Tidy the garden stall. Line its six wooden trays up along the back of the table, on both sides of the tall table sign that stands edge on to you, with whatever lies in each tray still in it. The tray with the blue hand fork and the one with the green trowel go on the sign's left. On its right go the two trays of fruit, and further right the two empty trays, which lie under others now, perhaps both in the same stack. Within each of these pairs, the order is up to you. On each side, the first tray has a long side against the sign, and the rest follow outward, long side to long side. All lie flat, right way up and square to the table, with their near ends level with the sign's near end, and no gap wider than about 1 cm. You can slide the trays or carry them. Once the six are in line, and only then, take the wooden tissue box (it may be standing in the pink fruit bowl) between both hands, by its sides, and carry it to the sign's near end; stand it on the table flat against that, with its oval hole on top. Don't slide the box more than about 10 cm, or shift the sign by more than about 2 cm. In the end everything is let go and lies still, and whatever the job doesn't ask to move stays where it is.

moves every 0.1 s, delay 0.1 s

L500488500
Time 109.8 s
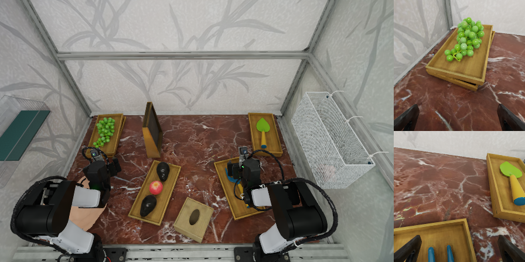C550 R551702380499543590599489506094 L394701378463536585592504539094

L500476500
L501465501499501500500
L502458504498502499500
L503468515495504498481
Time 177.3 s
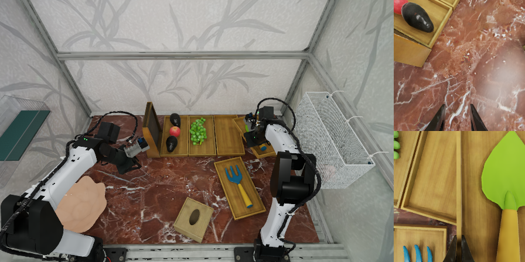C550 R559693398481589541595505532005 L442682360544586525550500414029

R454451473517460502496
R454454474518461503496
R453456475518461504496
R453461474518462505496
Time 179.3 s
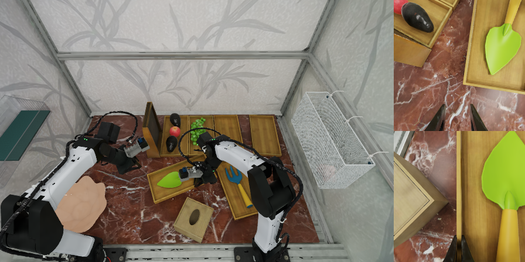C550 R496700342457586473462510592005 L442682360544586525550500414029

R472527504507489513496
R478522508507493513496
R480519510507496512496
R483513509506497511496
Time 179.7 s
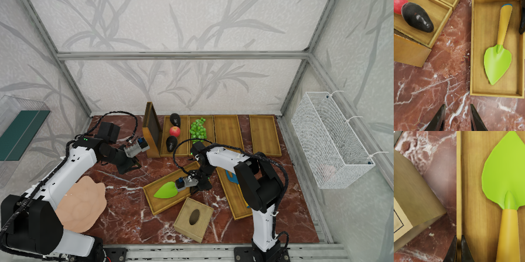C550 R493712340458585469454509588005 L442682360544586525550500414029

R487512506504497508496
R490508505503498506496
R492505504503498505496
R494503503503498504496
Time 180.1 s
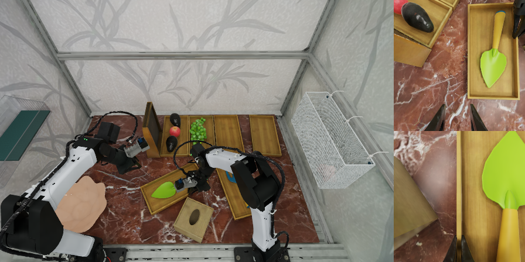C550 R491715341454584470452506588005 L442682360544586525550500414029

R495502502503499503496
R495502502503499503496
R495502502503499503496
R495501502502499503496
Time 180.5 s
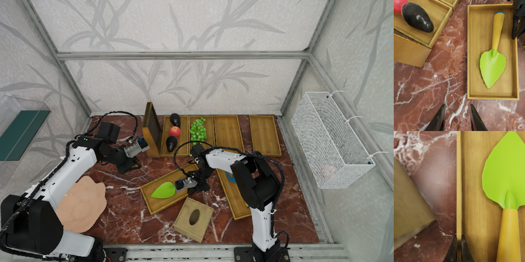C550 R490715341454583470452504588005 L442682360544586525550500414029

R496500502
R497499501
R497499501
R497499501
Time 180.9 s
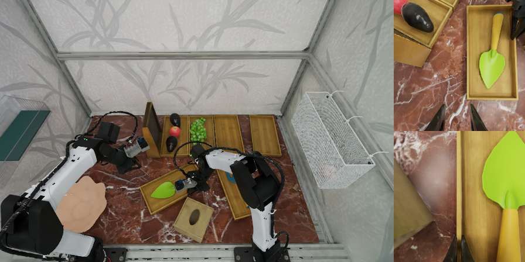C550 R490716341453583471451503587005 L442682360544586525550500414029

R497498501
R498498501
R498498501
R498498500
R498498500
R498498500
R498498500
R498498500
R498498500
R498498500
R498498500
R498498500
R499498500
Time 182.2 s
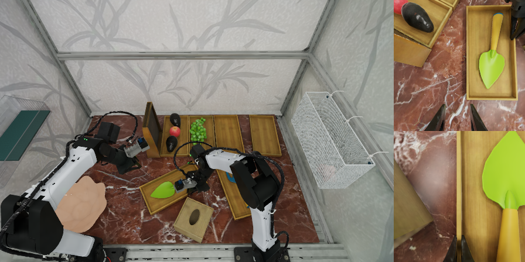C550 R490716341453583471451503587005 L442682360544586525550500414029

R499499500
hold
hold
hold
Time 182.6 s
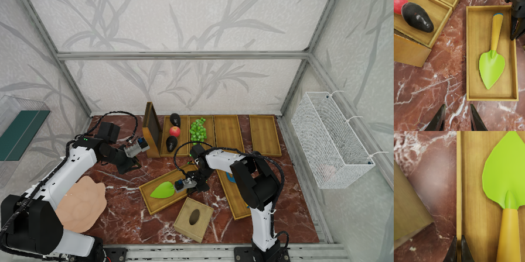C550 R490716341452583471451502587005 L442682360544586525550500414029

R500499501501500500536 L502491501
R500499501501500500536 L504483501
R501500501501500499525 L513484508502499499500
R502501502 L521488514504498498500
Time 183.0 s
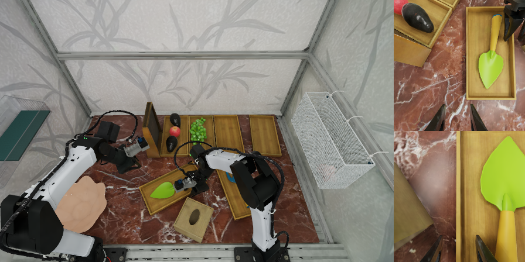C550 R489715341451582470451502587040 L442680360544586525550500414029

R504489500500500497500 L536508518504498496500
R506477497499500496500 L546523525505497496500
R509466499500500496500 L549538527506497496500
R513459500501500495500 L548547525505497496500
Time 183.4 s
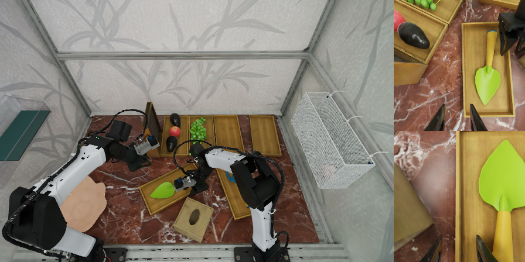C550 R489713341451582469451503587040 L454683363548584525548499412029

R528461508504502493488 L536545523505496497500
R543467517505505490488 L528539521506496497500
R564478526506509485493 L516528518506496498500
R579485534507512481500 L509522514505497499500
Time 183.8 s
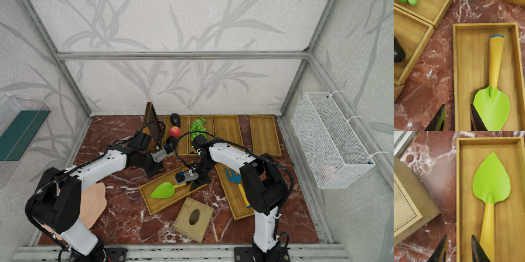C550 R493702344452583473453502588029 L466700365549584523548496412029

R585490536508512479500 L504511511505498500500
R586491535508511478500 L502504508504498500500
R586492534507511478500 L501500506503498500500
R586493534506511478500 L500500505503498501500
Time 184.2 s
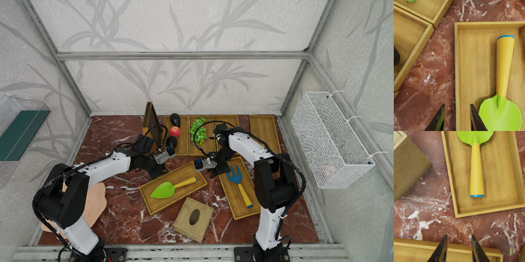C550 R516699357461591485468502595029 L467705367550583525548497413029

R587496533504511477500 L500501504
R587500532502511477500 L500501503
R587506530499511476500 L500501503
R587509528497512476500 L500500503
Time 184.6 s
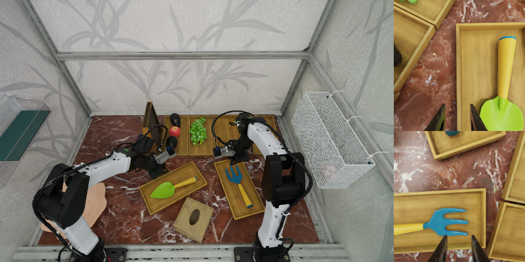C550 R539696371474597498482498598029 L467705367549583526549499413029

R587508527497512476500 L500500503
R587507526496512477500 L500499502
R585508525496512477500 L500500500
R583510524495512478500
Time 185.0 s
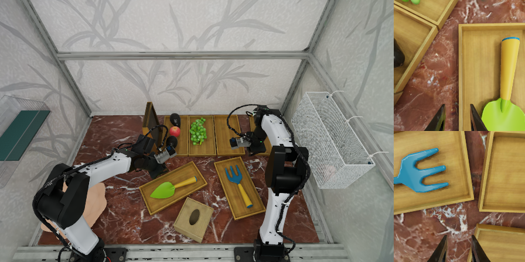C550 R563698384491600502496498600029 L467705368549583528550500413029

R572514519495511480500
R563517515495509483500
R545520505494506487500
R532520499494505490500
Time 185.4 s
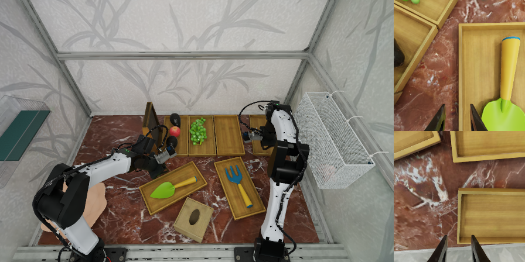C550 R582702394504600502507497600029 L467705368548583528550500413029

R521514494494503492500
R517508494496502493500
R515504495497502493500
R514503495497502494500
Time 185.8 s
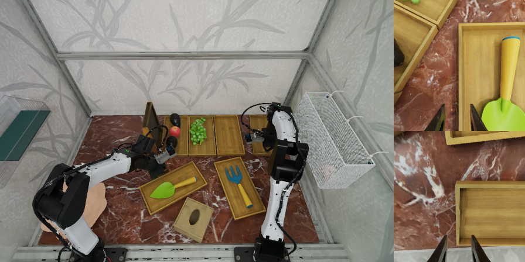C550 R585705394507600499509500600029 L467705368548583528550500413029

R514503495497502494500
R514503495497502494500
R512502496498502495500
R510503496498501496500
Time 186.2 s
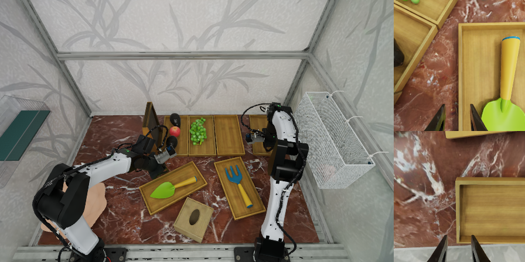C550 R586706394510600499509500600029 L467705368548583528550500413029

R506502497
R502502498
R499502499
R498502499
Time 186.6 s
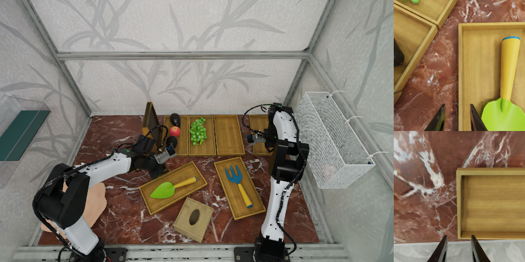C550 R589706393513599498510501600029 L467705368548583528550500413029

R498501499
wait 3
R499509499 L500508500
R500518499 L501516500
R500525500500501500500 L501525500
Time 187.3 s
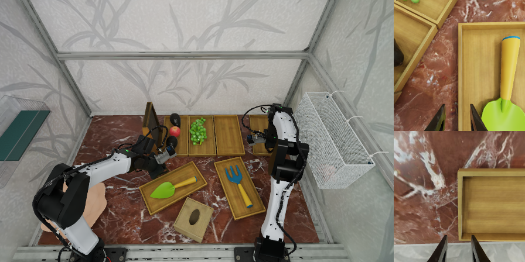C550 R589708393512599496510503599029 L467706367548583528550500413029

R501527503 L502531501
R501524506503501500500 L503529502
R502521507503501500500 L503524504
R502512507504501500500 L503513506
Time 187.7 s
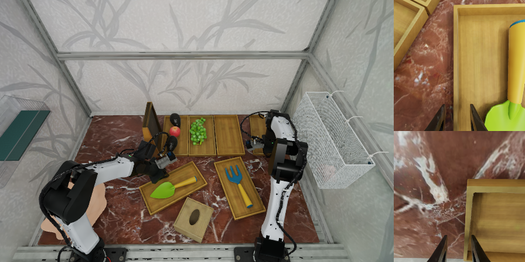C550 R588716391512599494510505599028 L467714366548584527550499413029

R502506506503500500500 L503507506
R502501505 L502505504
R502500505 L501505502
R501500505 L500506501
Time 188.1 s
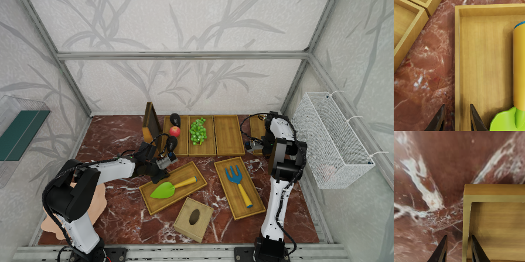C550 R588718392512599495511504599028 L467715367549582528549501413029

R501500505 L500507500
R501500505 L499506500
R501500505 L499504500
R501500504
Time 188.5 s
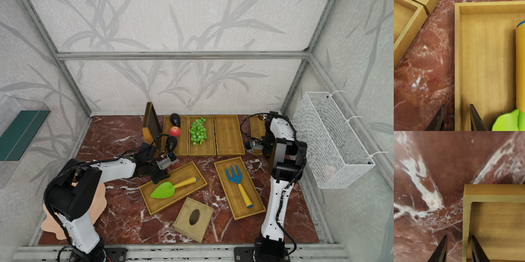C550 R588718392512599495511504599028 L468716367549583528550500413029

R501500504
hold
R499501498
R499500497
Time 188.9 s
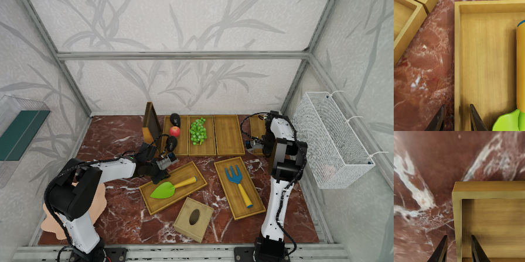C550 R589718393513599498511501599028 L467716367549583528550500413029

R499500497
R498500498
R499500498
R499500498
R499500498
R499500498
R499500498
R499500498
R499500498
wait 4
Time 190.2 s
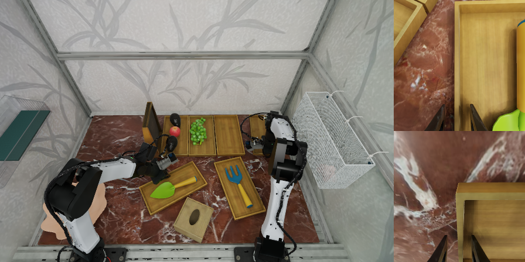C550 R589718393512599497511502599028 L467717367549583528550500413029

hold
hold
R500500500501500500472 L500500500500500499472
R500500501501500500472 L500500500500500499472
R500500501501500500489 L501500500500501499490
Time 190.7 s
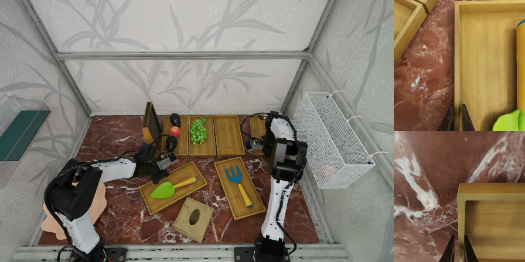C550 R589718393512599497511502599008 L468717367549583528550500413008

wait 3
R500488499 L502484499
R500475499 L503467498499501499496
R501463501501500499496 L502456498
R501453503 L502447499
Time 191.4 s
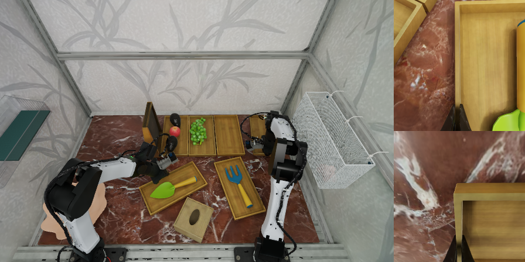C550 R588717392512599496511503599005 L467715367548584526550499413005

R500458508505498498496 L496440498502499497496
R498466512507496498496 L491438496502498497496
R492488510506493498496 L472438487502493497496
R489500510507491498496 L454438482501489498496
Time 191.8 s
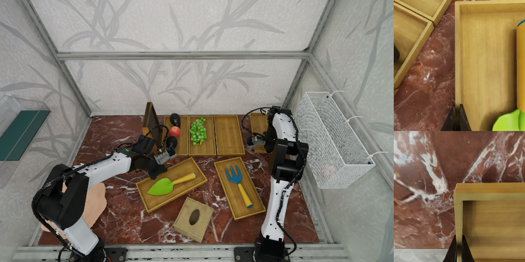C550 R588710392511599494509505599005 L466703366547584526550498414005

R485507510507492498496 L438440478501485498496
R482505513508494498496 L431449472500484498496
R480499510506496499496 L428461468498484499496
R479499505504497499496 L428469467497484499496
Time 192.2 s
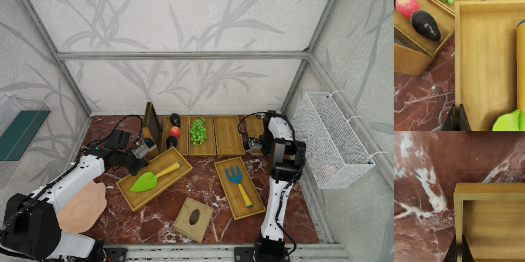C550 R585717392512599496504503600005 L446685363543582538565501424005

R481498500 L428472471498484498496
R483496497500498499496 L428473475499484498496
R487496498 L428475485500482498496
R491496498 L429474494502481498496
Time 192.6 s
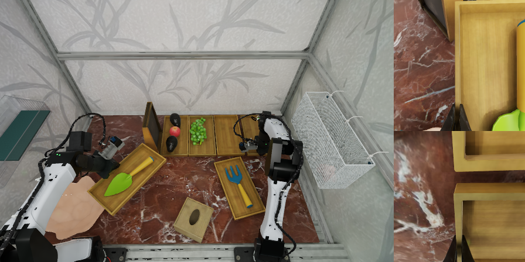C550 R581718393512599499502501600005 L419679357532583545582500443005

R494496498 L435473511505480499496
R495496497 L441476524505479499496
R495496497 L453485540505480498496
R495496497 L459489551506479499496
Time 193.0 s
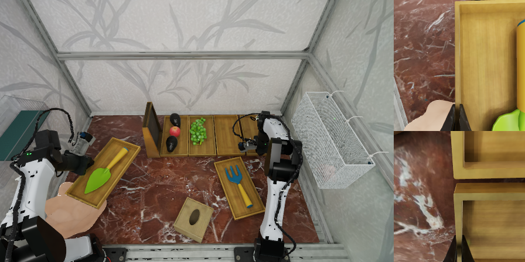C550 R580718393512599499502501600005 L397675361520584551594499465005

R495496497 L468494566507479500496
R496496498 L473496577508478501496
R498496498 L483500585508481501496
R500496498 L492503588508483501496
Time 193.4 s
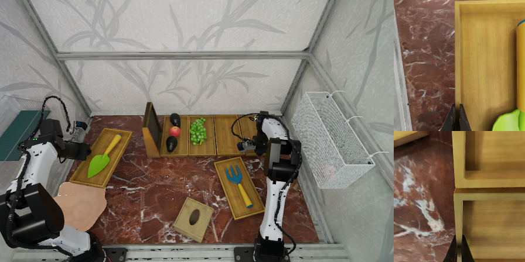C550 R579718393512599499501501600005 L388680379512584552598497482005

R502496498 L498506587509485502496
R502496498 L500508585509486502496
R502496498 L504510582509488502496
R502496498 L506511580509489502496
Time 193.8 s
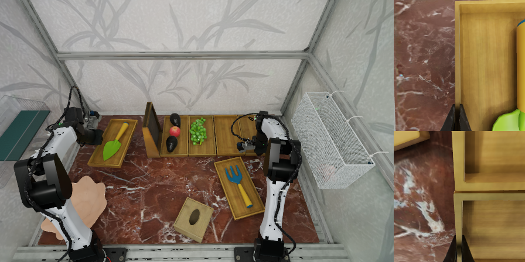C550 R578718393512599499501501600005 L390692404507585552600497492005

R501497498 L507512571509491502496
R501498499 L508513563510492501496
L508513548509493501496
L508513539508494502496
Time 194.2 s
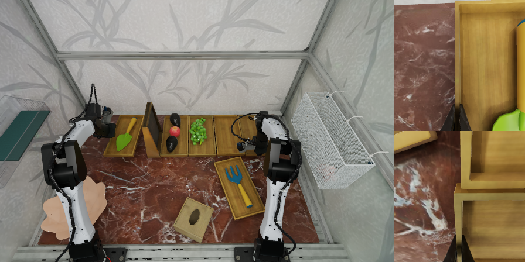C550 R578717393512599498501502600005 L395705423504585552600498497005

L508509529508495502496
L509504524508496502496
L511498519508497502496
L513499513507497501496
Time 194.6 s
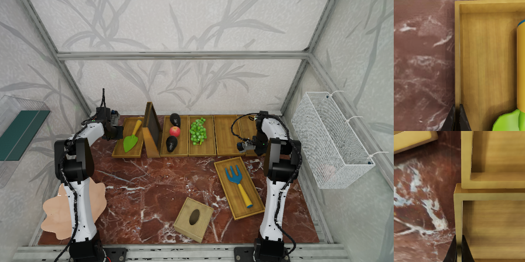C550 R578717393512599498501502600005 L399715428502585552600498499006

L513500509505497501496
L511501506504498501496
L506500504502498501496
L502499503
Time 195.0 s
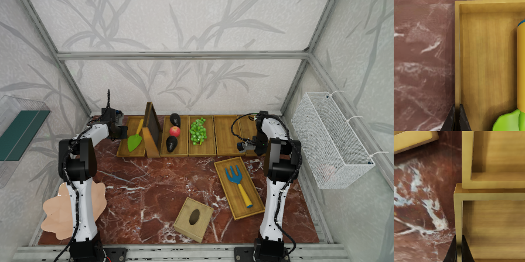C550 R578717392512599498501502600005 L403717430502583555600499499006

L500499502
L500499502
L499499502
L499499501
L499498501
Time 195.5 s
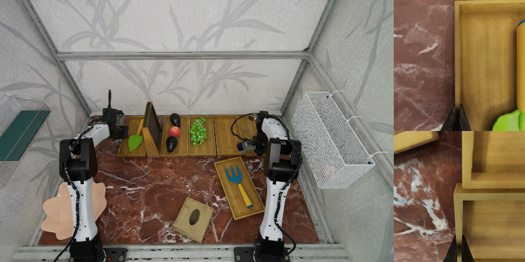C550 R578717392512599498501502600005 L403717430501583555600499499005

L499498501
hold
hold
hold
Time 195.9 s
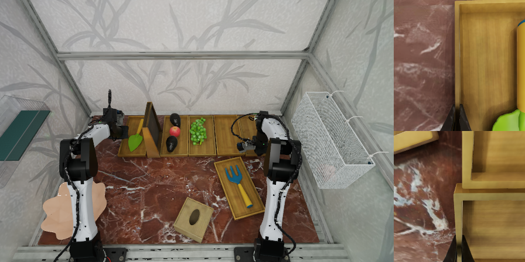C550 R578717392512599498501502600005 L403717430500583556600500501005

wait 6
R500500501501500500536 L501499500501500500536
R501500501501500500536 L501499501501500500536
R501499502501501500525 L500499500500500500525
R501497504 L500501498
R500497504 L500501497
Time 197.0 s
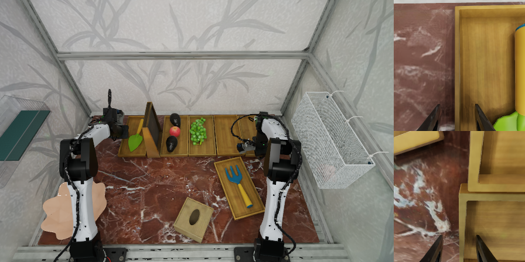C550 R578718392512599497500503600040 L403716431500582557600500501040

R500497504 L500501497
R500497504 L500501497
R501497504 L500501497
R500485500500501500500 L500490496
R500473497498501500500 L500478494497501500500
R501462496498502501500 L502463494500502500500
R502457493497504501500 L503446497504503500500
R508468491497512503488 L510431485511508500488
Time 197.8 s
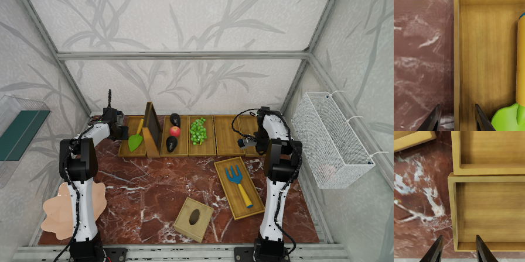C550 R579710395513599500501500600040 L404716428500585552600499501040

R514481490497518504488 L517423472515513500488
R516493483497525506493 L526429453516517500493
R513500479497529508500 L532436448518520500500
R499495466498531510500 L538446446518522499500
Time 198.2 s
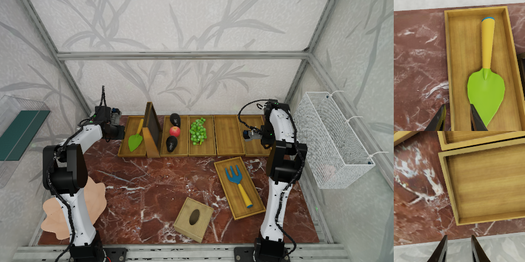C550 R584701394512599501518497598028 L408699415506581558600498492029

R487485454500533512500 L542452446517523498500
R477473443503532515500 L547456449517524497500
R472465443507531516500 L552459451516524497500
R468467442510529518500 L560465456515525497500
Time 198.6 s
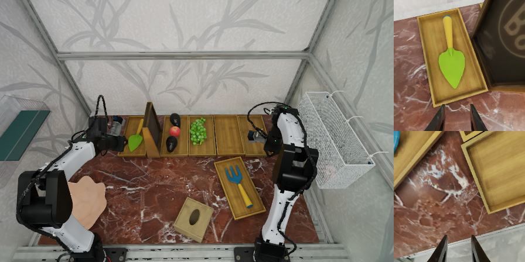C550 R582695379503600498546500589028 L420687394521574564596497471029

R465472442510526520500 L565470460513525497500
R460476443511523521500 L572478468511525497500
R457477446512521522500 L575484474509524497500
R456478448512519521500 L578491483508523497500
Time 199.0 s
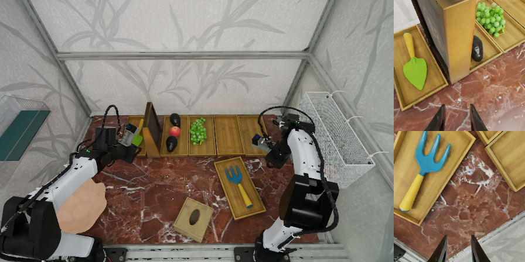C550 R573682358490599513567497574028 L442680379540567562585498448029

R456479450512517521500 L579495489506522498500
R460483457510514519500 L579501497505520498500
R464488463508511518500 L580507505503519499500
R471494475504508515500 L580505513504518499500
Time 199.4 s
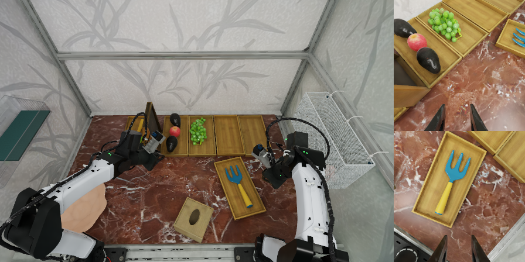C550 R562671340481593533578494562028 L468683371555567550569497427029

R477499483501505512500 L580502518504517499500
R484504493499502510500 L580503520504517500500
R488507499497500508500 L579507520503517500500
R490508503497499507500 L577514518502518502500
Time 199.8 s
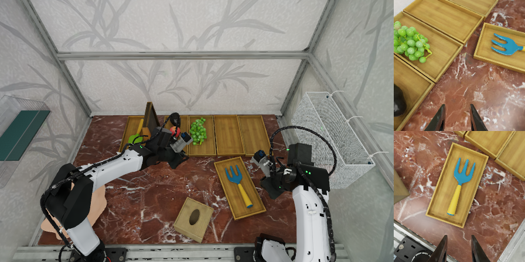C550 R558668333478589540583495556028 L494688374563568538554497416029

R492507504497499506500 L574520515500518503500
R492507504497499506500 L571524514499518504500
R492507505497498506500 L569526513498517505500
R493506504498498505500 L558526511499515504500
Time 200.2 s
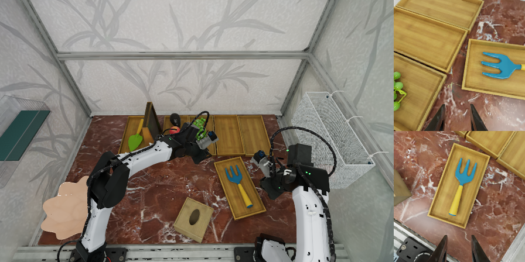C550 R557669333477589539583497556028 L519695381566570527539499408029

R495504504499499503500 L548526508499513503500
R497502503 L529524504499509503500
R499499503 L519521503499507502500
R501499502 L508514500499505501500
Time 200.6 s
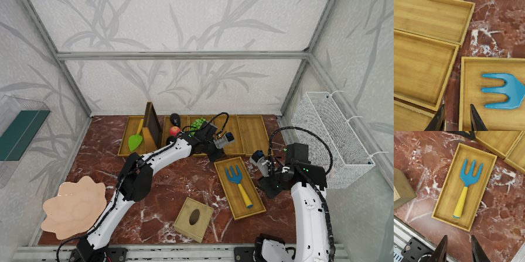C550 R555670334473589536582502557028 L535702384567571520529499404029

L504507500500504500500
L503502499501503499500
L503501500501503499500
L503501500
